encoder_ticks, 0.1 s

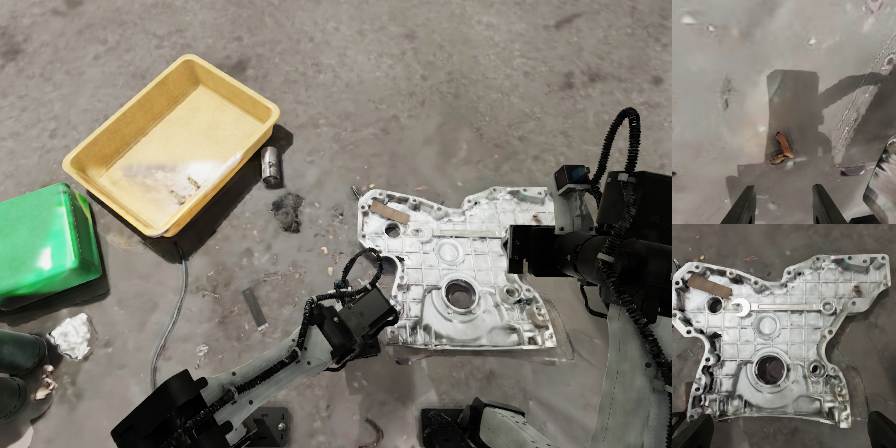R joints -13 77 98 -85 -7 -11, 273 -268 306, 45 2 -89, 0 -100 -2, 94. L joints -53 86 48 -40 8 -64, 151 -9 47, 2 -25 -97, 17 -95 25, 35. Camera 63 36 885, 38 0 -92, 1 -100 0
1904,2925,3162,1084,1968,1925,94,1442,3023,2595,1591,2134,1319,35

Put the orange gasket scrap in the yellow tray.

1904,2925,3162,1084,1968,1925,94,1434,3027,2587,1609,2120,1304,35
